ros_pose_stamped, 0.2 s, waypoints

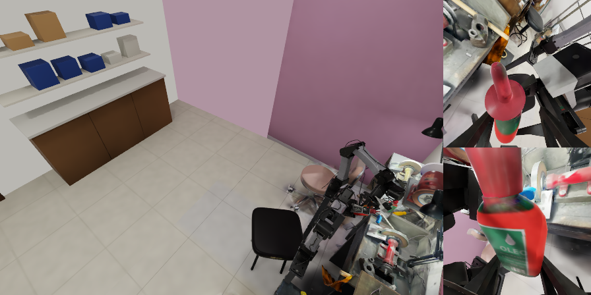R 148 79 172, 63 53 -57, 25 -83 -50, 56. L 173 81 218, -20 -77 -61, -75 -28 59, 66. Camera -104 -964 1348, -44 58 -68, 80 60 0
right_pose: {position: {x: 0.1475, y: 0.0788, z: 0.1724}, orientation: {x: -0.885, y: -0.020, z: -0.363, w: 0.290}}
right_gripper: {position: 0.0565}
left_pose: {position: {x: 0.1730, y: 0.0815, z: 0.2184}, orientation: {x: 0.794, y: -0.419, z: 0.103, w: 0.428}}
left_gripper: {position: 0.0660}

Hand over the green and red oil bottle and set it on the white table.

right_pose: {position: {x: 0.1476, y: 0.0788, z: 0.1724}, orientation: {x: -0.885, y: -0.020, z: -0.363, w: 0.290}}
right_gripper: {position: 0.0456}
left_pose: {position: {x: 0.1816, y: 0.0734, z: 0.2064}, orientation: {x: 0.797, y: -0.422, z: 0.118, w: 0.417}}
left_gripper: {position: 0.0663}
